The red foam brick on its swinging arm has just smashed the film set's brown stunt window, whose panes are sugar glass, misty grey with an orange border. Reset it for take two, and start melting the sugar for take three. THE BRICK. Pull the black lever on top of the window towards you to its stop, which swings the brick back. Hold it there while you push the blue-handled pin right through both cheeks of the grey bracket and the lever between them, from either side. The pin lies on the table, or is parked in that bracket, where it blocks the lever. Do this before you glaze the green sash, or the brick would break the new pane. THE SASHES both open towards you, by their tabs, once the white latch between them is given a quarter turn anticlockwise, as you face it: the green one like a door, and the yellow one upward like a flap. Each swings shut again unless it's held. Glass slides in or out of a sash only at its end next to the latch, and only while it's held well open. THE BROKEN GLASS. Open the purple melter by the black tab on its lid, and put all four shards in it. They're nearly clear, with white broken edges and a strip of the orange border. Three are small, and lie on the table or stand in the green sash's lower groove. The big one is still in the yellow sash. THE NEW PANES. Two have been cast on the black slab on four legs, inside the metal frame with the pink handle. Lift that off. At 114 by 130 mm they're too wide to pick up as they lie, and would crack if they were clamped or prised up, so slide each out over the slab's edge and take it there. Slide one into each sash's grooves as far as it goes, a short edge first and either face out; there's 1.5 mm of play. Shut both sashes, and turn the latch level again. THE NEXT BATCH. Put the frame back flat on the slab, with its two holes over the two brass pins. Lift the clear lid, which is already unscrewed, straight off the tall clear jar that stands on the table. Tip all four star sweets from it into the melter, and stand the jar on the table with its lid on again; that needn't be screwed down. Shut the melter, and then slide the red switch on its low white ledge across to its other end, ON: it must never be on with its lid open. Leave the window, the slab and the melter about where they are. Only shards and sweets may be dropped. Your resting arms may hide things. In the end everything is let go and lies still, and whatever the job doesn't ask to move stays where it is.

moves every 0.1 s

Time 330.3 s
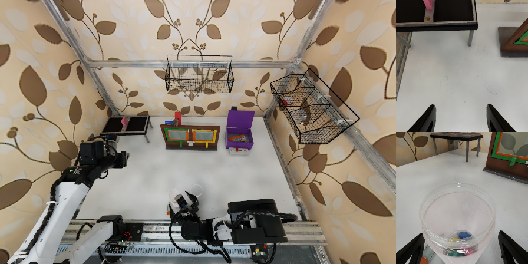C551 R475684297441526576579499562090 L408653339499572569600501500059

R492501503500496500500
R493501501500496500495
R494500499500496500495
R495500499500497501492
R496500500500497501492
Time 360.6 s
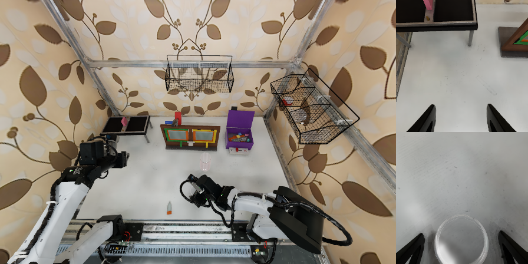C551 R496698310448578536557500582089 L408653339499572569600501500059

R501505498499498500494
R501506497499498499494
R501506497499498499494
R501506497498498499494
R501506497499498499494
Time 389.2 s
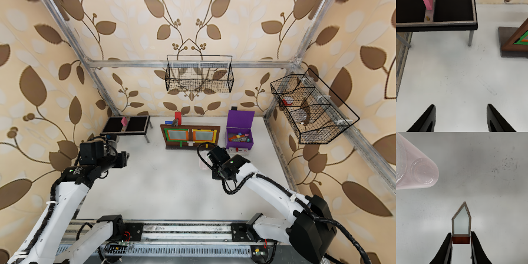C551 R530676325500594534600501497022 L408653339499572569600501500059

R528500540509497497500
R525499542509497497500
R522498544509497498500
R520498547508497498500
R511499538506496499500
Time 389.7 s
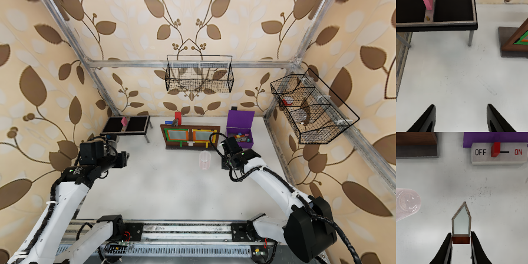C551 R542674339503591541600499495022 L408653339499572569600501500059

R510498539507496499500
R512498541508497500500
R517497548508498500500
R513499540507498500500
R512498540507498500500
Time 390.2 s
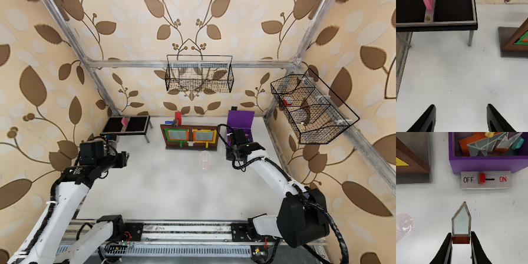C551 R548672350503588547600499495022 L408653339499572569600501500059

R513497542508498500500
R518496550509498500500
R515498540508499500500
R514498540508498499500
R515497542508498499500
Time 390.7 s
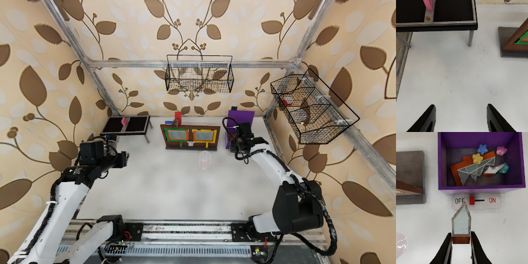C551 R554670361504585552600500494022 L408653339499572569600501500059

R520496550509499500500
R517498541507499500500
R516499540508499499500
R516500543508498499500
R519500547509499499500
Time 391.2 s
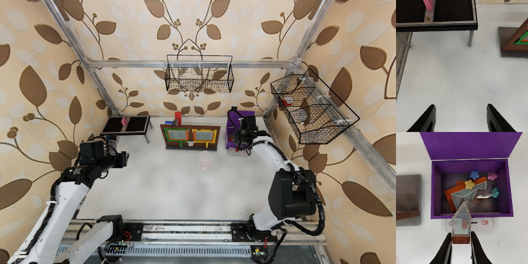C551 R561667374504581558600500493022 L408653339499572569600501500059

R518510544508499500500
R513517537506499500500
R507521530505498500500
R504521526505498499500
R504518522505498499500
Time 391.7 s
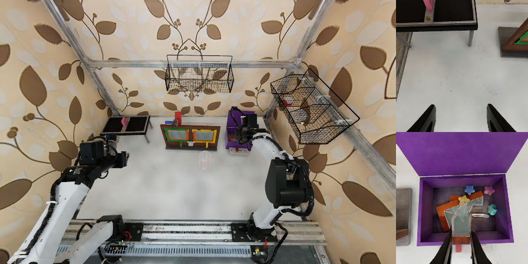C551 R564672382504579561600500493022 L408653339499572569600501500059

R505518519504499499500
R505521516503499500500
R505523513
R505523512
R504525510
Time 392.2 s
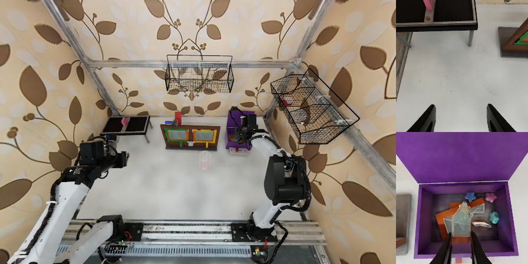C551 R564673386504578563600501493022 L408653339499572569600501500059

R504525509
R504524508
R504521507
R504518507500499499530
R504518506500499499530
